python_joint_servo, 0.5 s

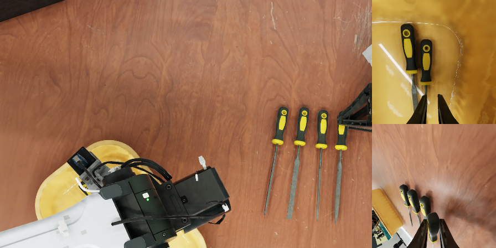R joints 0 131 100 -68 -38 -9, 403 -203 31, -13 61 -78, 5 -79 -61, 17. L joints -54 103 64 -54 -14 -109, 211 89 37, 17 18 -97, 82 -57 4, 15. Camera 144 0 756, 28 5 -96, 18 -98 0
right.servo_j([0.007, 2.295, 1.752, -1.182, -0.656, -0.153])
right.gripper.move(0.017)
left.servo_j([-0.938, 1.791, 1.123, -0.944, -0.252, -1.909])
left.gripper.move(0.015)

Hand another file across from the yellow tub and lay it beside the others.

right.servo_j([0.000, 2.305, 1.732, -1.158, -0.663, -0.162])
right.gripper.move(0.000)
left.servo_j([-0.937, 1.791, 1.123, -0.948, -0.252, -1.909])
left.gripper.move(0.014)
